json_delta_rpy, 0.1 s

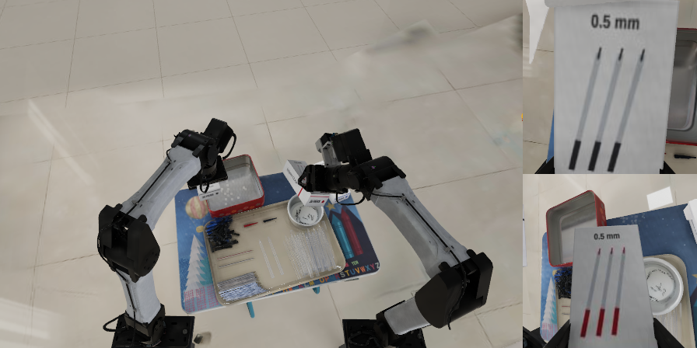R 342 -109 235, 39 46 -80, 19 -89 -42, 63. L 381 186 182, 29 16 -94, 37 -93 -4, 62. Camera -124 13 966, 56 1 -83, 2 -100 0

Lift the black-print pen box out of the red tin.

{"right": {"position": {"x": 4.0, "y": 13.2, "z": -4.6}, "rotation": {"roll": -1.0, "pitch": -1.2, "yaw": 0.0}, "grip": 0.25}, "left": {"position": {"x": -6.3, "y": 11.0, "z": 6.6}, "rotation": {"roll": 0.0, "pitch": -0.6, "yaw": -1.4}, "grip": 0.22}}
